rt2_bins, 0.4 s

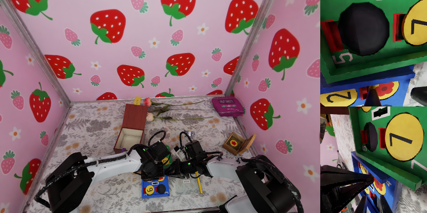R 192 -76 49, 0 84 -54, -1 -54 -84, 19. L 186 -23 32, 1 -22 -98, 0 -98 22, 0. Camera -75 -23 810, 68 -5 -73, -7 -100 0

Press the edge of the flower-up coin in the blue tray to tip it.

0 129 128 128 128 127 128 205 129 128 128 127 128 129 255
